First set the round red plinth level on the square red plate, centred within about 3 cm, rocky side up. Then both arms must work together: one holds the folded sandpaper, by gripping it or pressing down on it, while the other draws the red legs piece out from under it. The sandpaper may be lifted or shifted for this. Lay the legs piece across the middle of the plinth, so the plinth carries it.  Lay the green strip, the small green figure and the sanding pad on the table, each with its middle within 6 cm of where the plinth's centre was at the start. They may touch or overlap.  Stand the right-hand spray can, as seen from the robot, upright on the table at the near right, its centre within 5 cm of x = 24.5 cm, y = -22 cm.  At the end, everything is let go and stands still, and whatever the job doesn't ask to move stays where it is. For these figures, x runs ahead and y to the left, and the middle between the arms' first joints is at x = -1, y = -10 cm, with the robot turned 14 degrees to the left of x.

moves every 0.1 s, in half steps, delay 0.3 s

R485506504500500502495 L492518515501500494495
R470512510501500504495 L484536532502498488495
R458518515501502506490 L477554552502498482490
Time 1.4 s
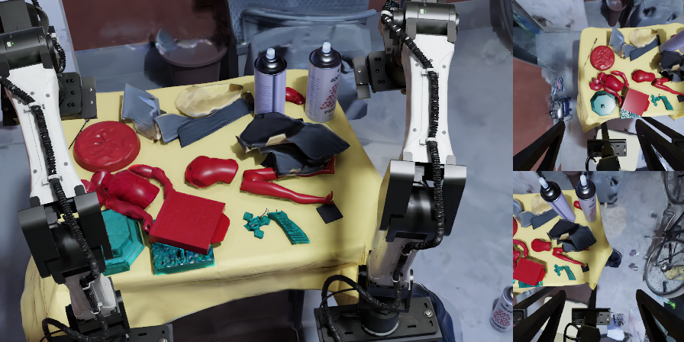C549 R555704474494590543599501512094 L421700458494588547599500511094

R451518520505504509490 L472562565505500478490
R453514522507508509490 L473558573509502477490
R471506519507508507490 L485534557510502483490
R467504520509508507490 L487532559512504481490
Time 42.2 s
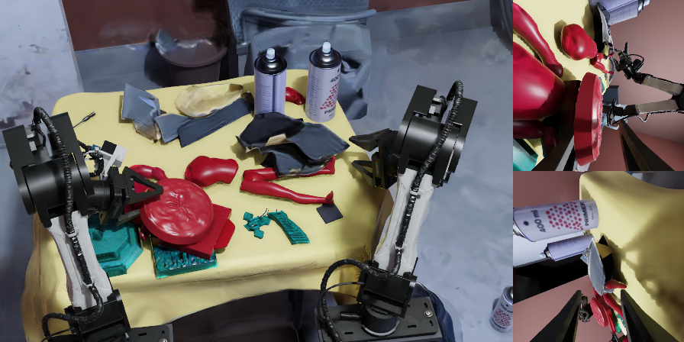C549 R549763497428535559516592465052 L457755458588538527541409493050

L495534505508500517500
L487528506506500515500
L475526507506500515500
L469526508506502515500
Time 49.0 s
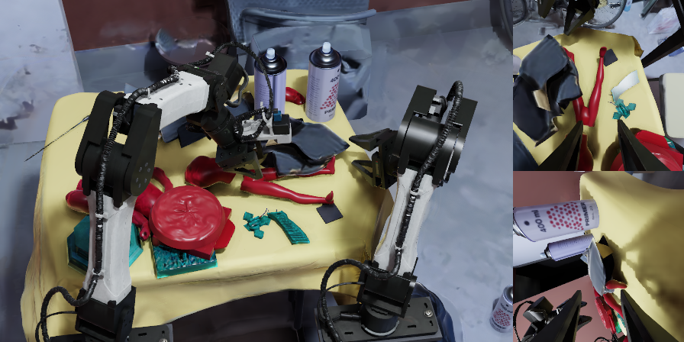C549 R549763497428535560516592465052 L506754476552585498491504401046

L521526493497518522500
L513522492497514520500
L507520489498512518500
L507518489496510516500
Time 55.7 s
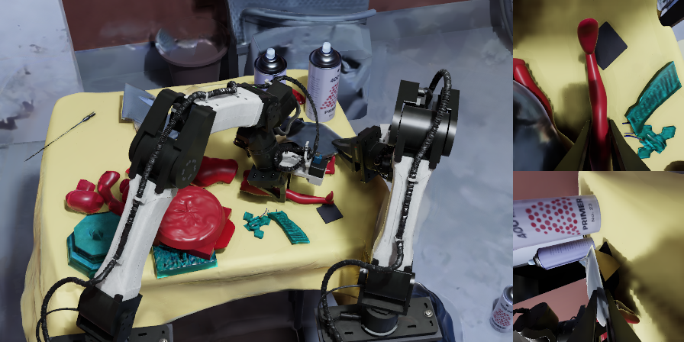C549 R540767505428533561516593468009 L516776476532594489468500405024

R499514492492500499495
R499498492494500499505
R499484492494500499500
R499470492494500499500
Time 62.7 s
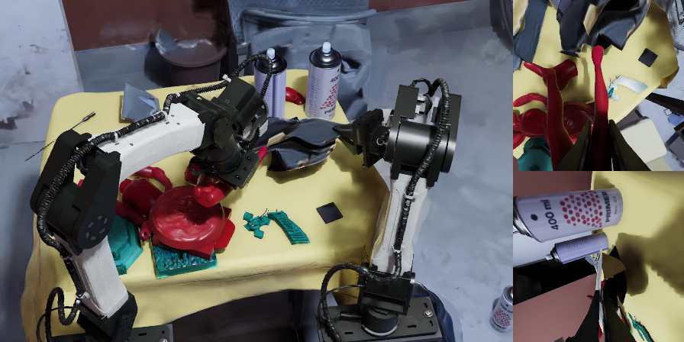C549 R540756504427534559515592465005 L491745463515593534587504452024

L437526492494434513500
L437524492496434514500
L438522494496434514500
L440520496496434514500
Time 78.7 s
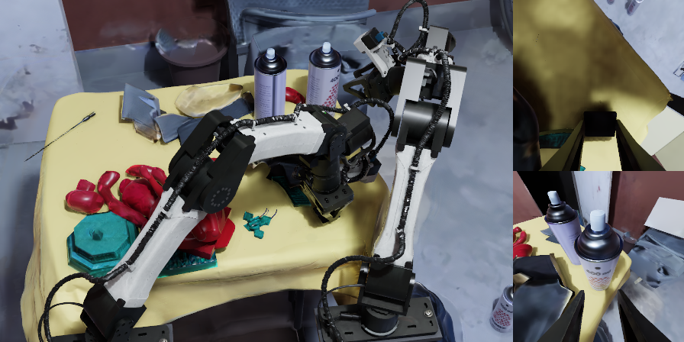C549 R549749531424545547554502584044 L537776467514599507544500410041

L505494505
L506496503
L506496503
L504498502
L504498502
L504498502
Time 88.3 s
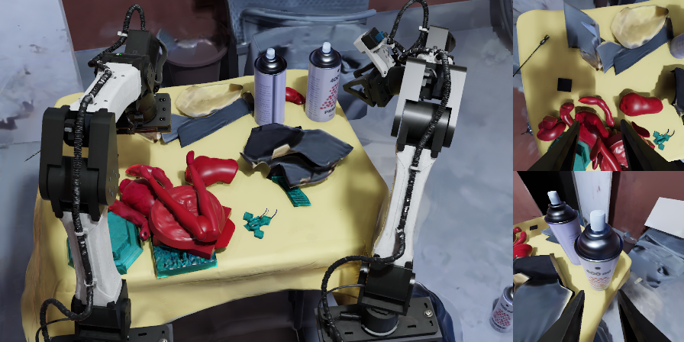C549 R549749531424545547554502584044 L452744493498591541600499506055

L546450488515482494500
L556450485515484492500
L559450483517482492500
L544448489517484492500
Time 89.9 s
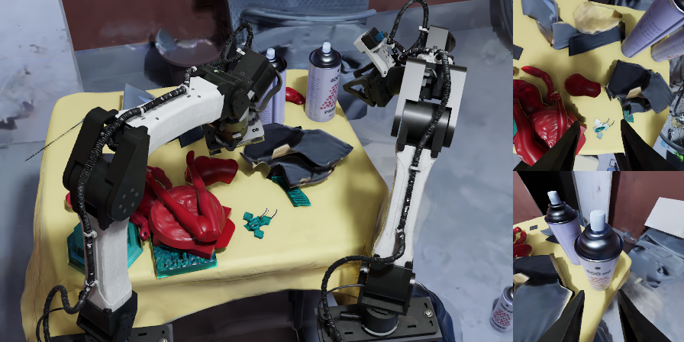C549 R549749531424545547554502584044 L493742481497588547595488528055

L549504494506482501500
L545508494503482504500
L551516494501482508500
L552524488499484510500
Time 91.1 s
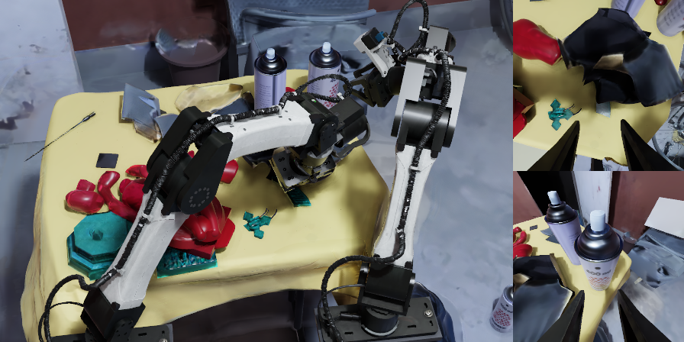C549 R549749531424545547554502584044 L520760475484590540590496544055

L504502497501496508500
L502500496501496508500
L499496496501498508500
L501496496503498506500
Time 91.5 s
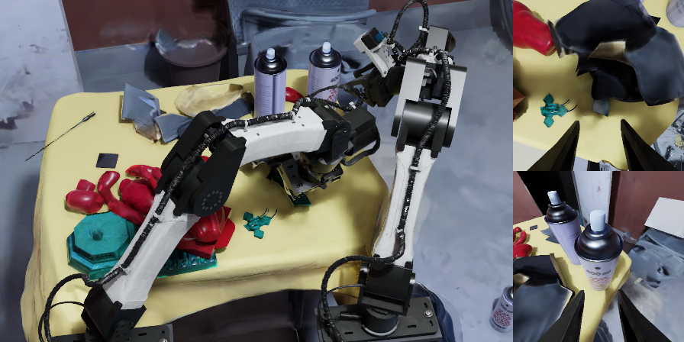C549 R549749531424545547554502584044 L522763474481591538588498547055

L502496496503498506500
L504498499501498508500
L502496500501498508500
L494492499501498508500
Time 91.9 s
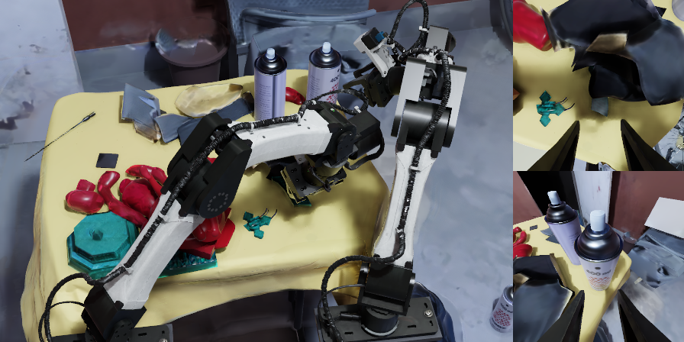C549 R549749531424545547554502584044 L524765473480591537587500549055

L488488497503500506500
L490486499503500506500
L492486499503500506500
L492486499503500506500
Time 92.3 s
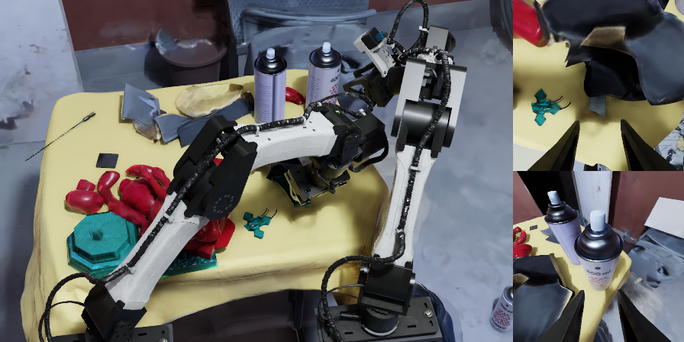C549 R549749531424545547554502584044 L525767473479591536587501549055

L494486499
L496488499
L498492502
L500494502
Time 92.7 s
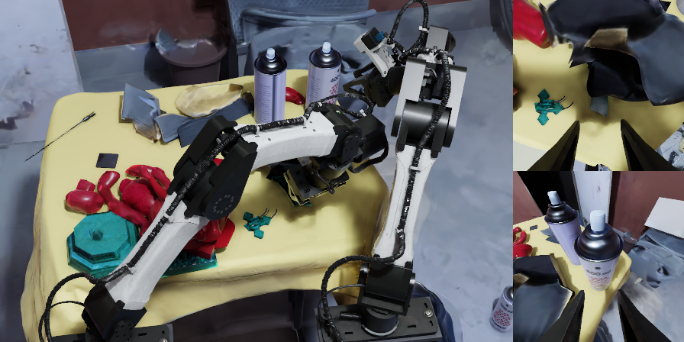C549 R549749531424545547554502584044 L524766473477590537587502549055

L502494502
L502496500
hold
hold
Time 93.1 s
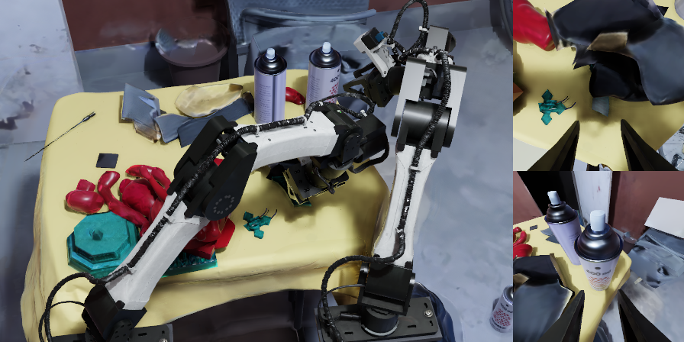C549 R549749531424545547554502584044 L524765473476590537587503549055

hold
L498518498
L496534498
L494550499500498498500
L496554503
L501548510
L502538512503498494500
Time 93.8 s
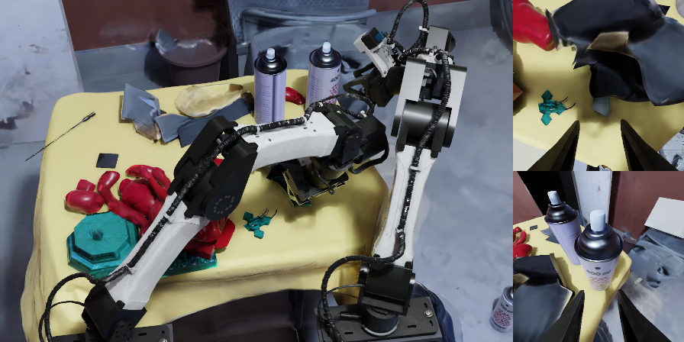C549 R549749531424545547554502584044 L523768472475590537587505549055

L501540510
L499542508
L497544508
L495544507
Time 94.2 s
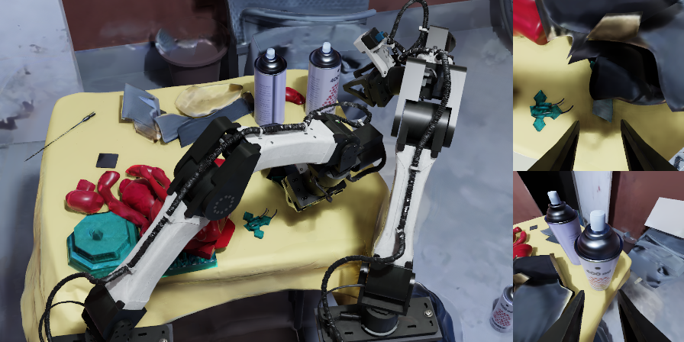C549 R549749531424545547554502584044 L523771472476590538587502550055

L493548507
L491548507
L491542507
L491536507
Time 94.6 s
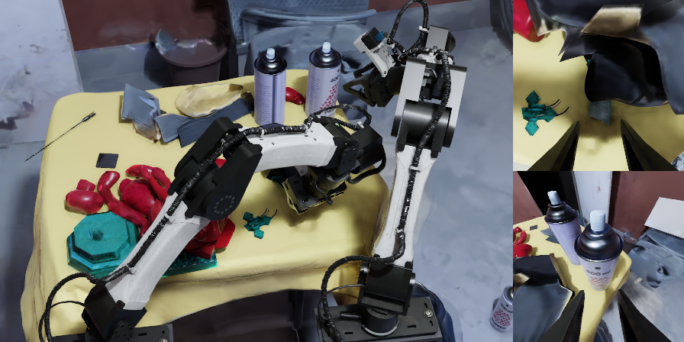C549 R549749531424545547554502584044 L524773473477589538587501550055

L491530507
L491530507
L489530507
L489526505
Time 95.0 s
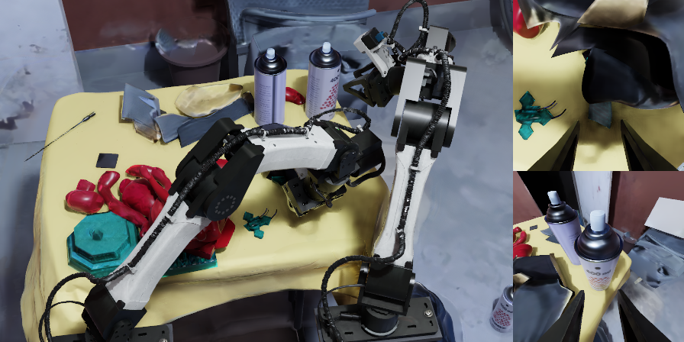C549 R549749531424545547554502584044 L524775473477589538587501550055

L494516503
L496510501
L496508499
L496508498
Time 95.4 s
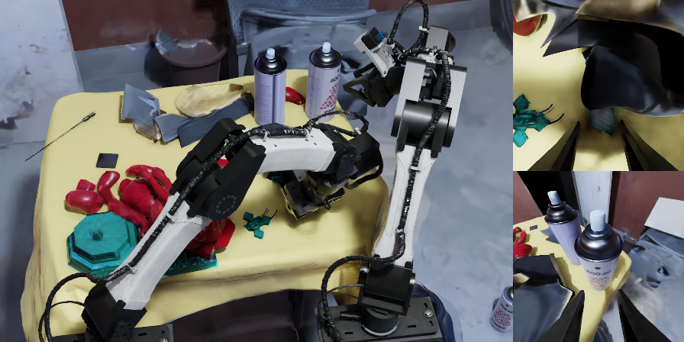C549 R549749531424545547554502584044 L523777474477589538586501550055

L496508498
L496508498
L496508498
L496508498
L496508498
L496508498
L496508498
L496508498498500502495
L496508498498500502495
L494508497496500501490
L497508496496500501490
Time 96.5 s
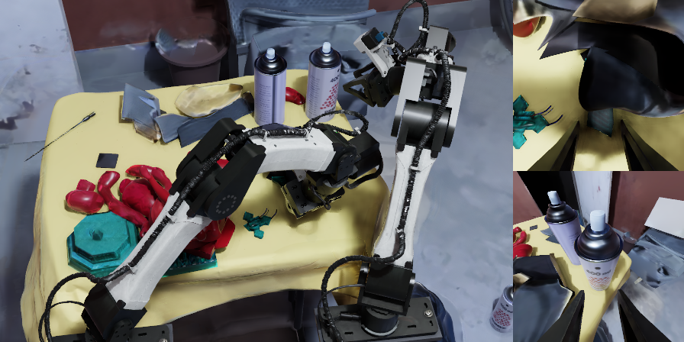C549 R549749531424545547554502584044 L523777474477589539587501550053

L497508496496498501490
L497508494496498499490
L499508492496500499490
L499508492496500499490
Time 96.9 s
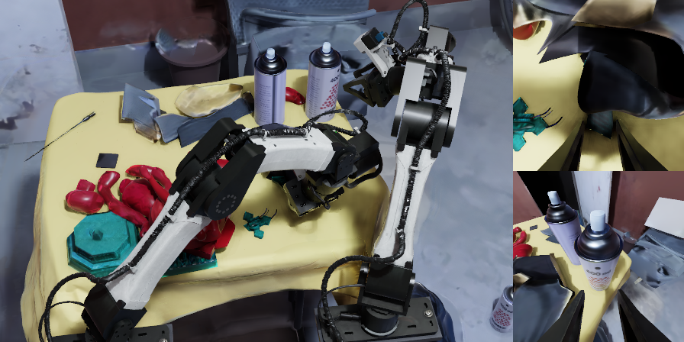C549 R549749531424545547554502584044 L523777474477589539587501550040

L499508492494500499490
L499508492494500499495
L499508492496500499495
L506496487496500499495
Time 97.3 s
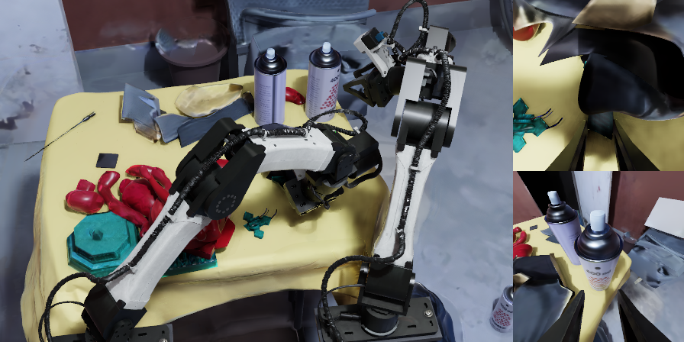C549 R549749531424545547554502584044 L523777475476589540587501550034

L510486481496500499505
L510486481
L510488481
L510488481
L510488481
L510488481
L510488481
L508488485
L505488489
L507488493
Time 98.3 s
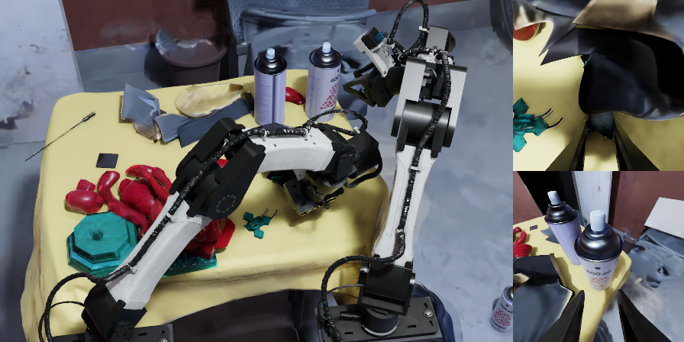C549 R549749531424545547554502584044 L523777474476589539587501550034

L508488499
L508488503
L507490509
L507490511
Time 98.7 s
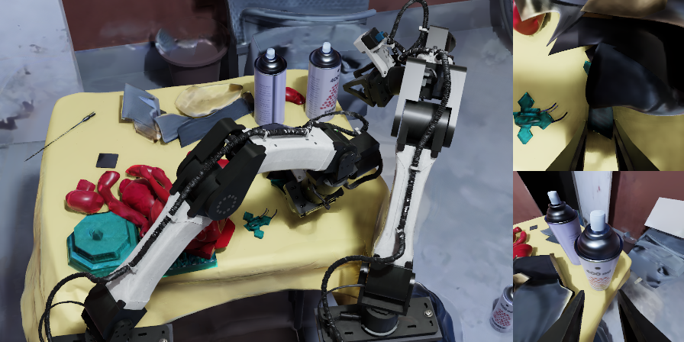C549 R549749531424545547554502584044 L522777472475590536586504550034

L507490511
L505492511
L503494508
L503494508
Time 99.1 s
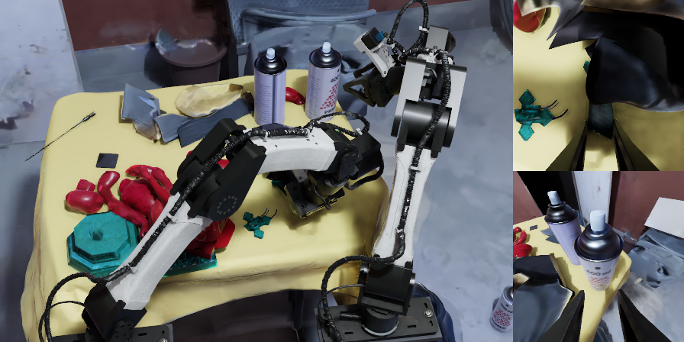C549 R549749531424545547554502584044 L523777472476590536586504550034

L503494508
L503494506
L503494506
L503496506
L501496504
L501496504
hold
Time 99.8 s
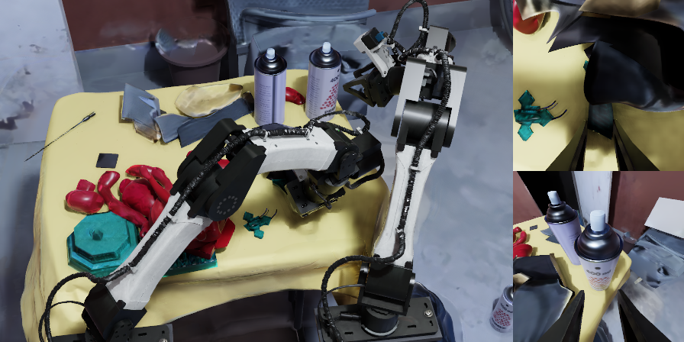C549 R549749531424545547554502584044 L523776472476590536586503550034

hold
hold
L497496490
L497494477500504500500
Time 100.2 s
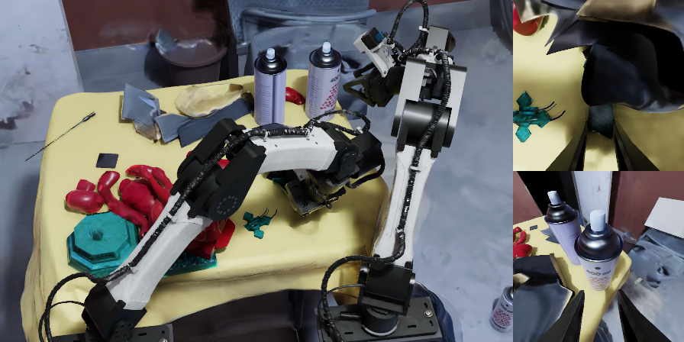C549 R549749531424545547554502584044 L523776473476590537586502550034

L493492459500508500500
L489486442498510500500
L489470430498514500500
L493460427498516498500
L492438434499520496500
L489420444499524496500
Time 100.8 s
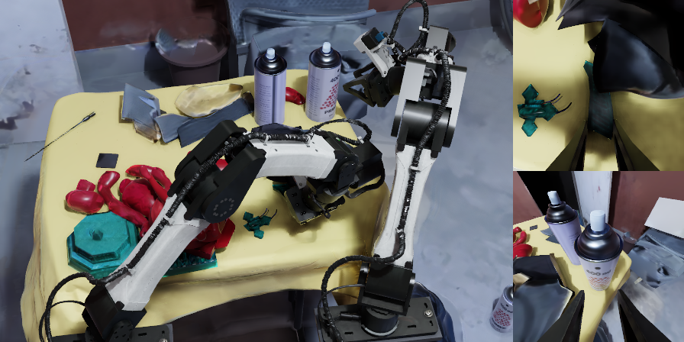C549 R549749531424545547554502584044 L522776466476589538589504546034

L477410471501526496500
L465408490502526496500
L449422504504524499500
L444436511506522499500
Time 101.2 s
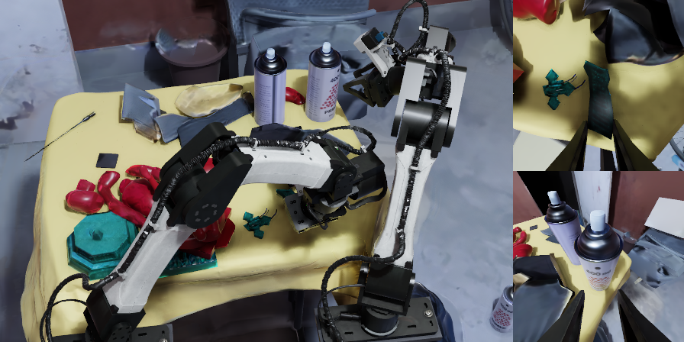C549 R549749531424545547554502584044 L523766458483589542593500536034

L438444524508520497500
L439448535511518495500
L443448537515520492500
L445448537517520490500
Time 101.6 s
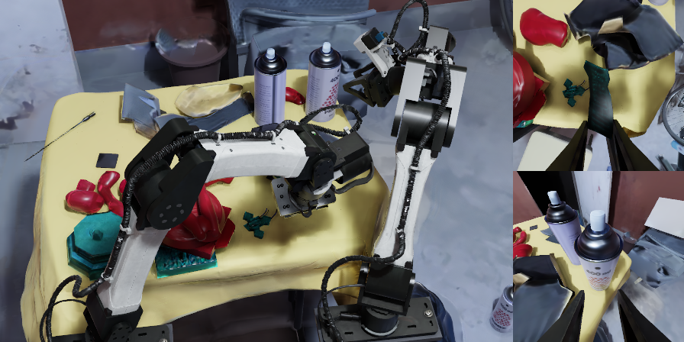C549 R549749531424545547554502584044 L516754458490588546597498526034

L445450537517522490500
L444450541518522488500
L442454543515524490500
L440460541513526490500
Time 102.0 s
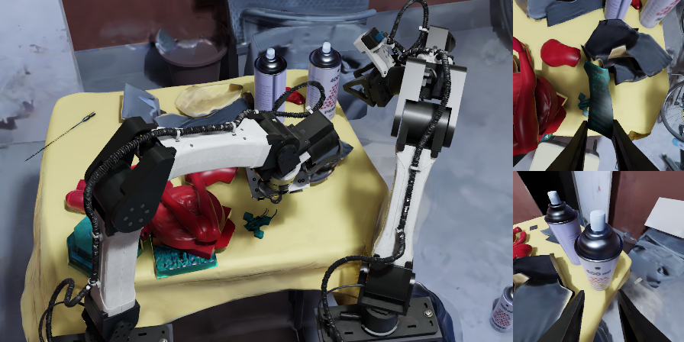C549 R549749531424545547554502584044 L506747463496585553598493518034

L466472528509522491500
L466478526507524495500
L462480529504524499500
L465488522502520500500
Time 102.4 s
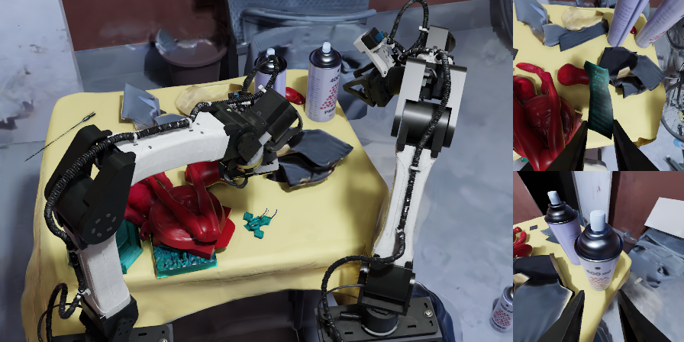C549 R549749531424545547554502584044 L494740470501581559599490512034

L454484526504520501500
L453486524504524501500
L440488531504524501500
L433488534504524501500
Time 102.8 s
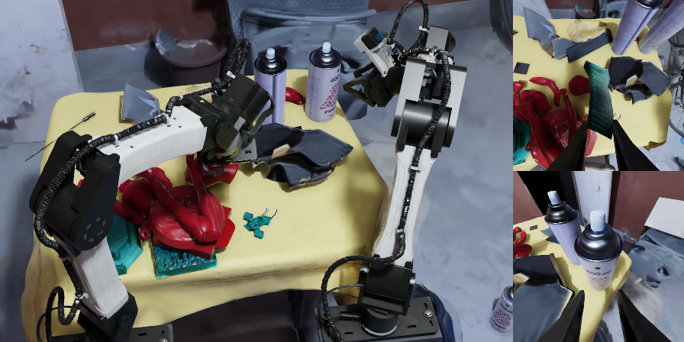C549 R549749531424545547554502584044 L488738474502580560600493507034

L441490533506528501500
L446494531506528501500
L448494532506530501500
L447490534508530499500
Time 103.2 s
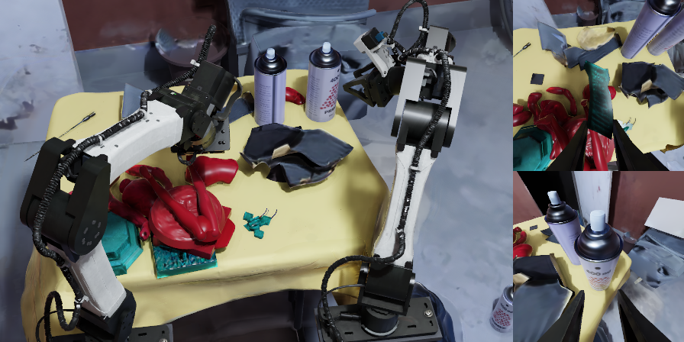C549 R549749531424545547554502584044 L474737480502581559600497501034

L447490536510530499500
L447490538510530499500
L447492538510530501500
L447496540510532501500
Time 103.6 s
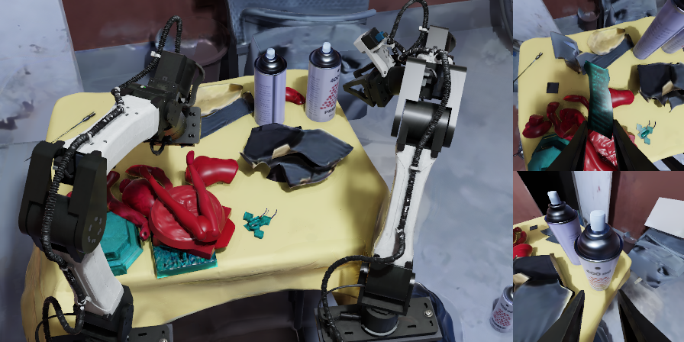C549 R549749531424545547554502584044 L461737485502581559600502494034

L446502546510532501500
L445506552510532501500
L468500544512528500500
L470496547514530498500
